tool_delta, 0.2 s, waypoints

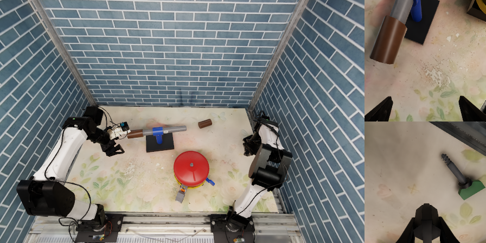R 382 813 438, -1 100 1, 45 1 -89, 30. L -296 695 409, 37 91 21, 51 -1 -86, 86. Camera 899, 1 78 63, 100 -2 0

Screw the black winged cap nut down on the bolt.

R475498479498499469470 L500500500500500500501
